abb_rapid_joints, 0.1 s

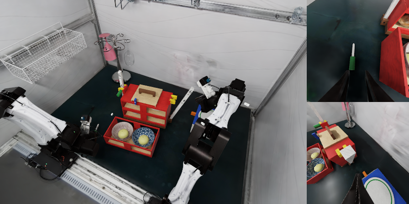R joints -10 113 104 -57 -53 -58, 463 -242 228, 36 74 -56, 89 -46 -3, 0. L joints -77 73 27 -49 -46 -103, 148 198 50, 68 22 -70, 37 -93 7, 36. Camera -134 -299 817, 61 30 -73, 44 -90 0
T_ROB_R: MoveAbsJ [-9.6,112.9,103.7,-56.8,-52.5,-58.3], vmax, fine, tool0;
T_ROB_R: g_MoveTo 0.0;
T_ROB_L: MoveAbsJ [-76.8,72.9,26.6,-49.2,-45.6,-102.6], vmax, fine, tool0;
T_ROB_L: g_MoveTo 36.1;

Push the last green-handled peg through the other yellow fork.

T_ROB_R: MoveAbsJ [-10.3,114.8,104.4,-55.4,-59.8,-61.7], vmax, fine, tool0;
T_ROB_L: MoveAbsJ [-76.7,72.3,25.4,-52.7,-48.8,-103.0], vmax, fine, tool0;
T_ROB_L: g_MoveTo 36.2;
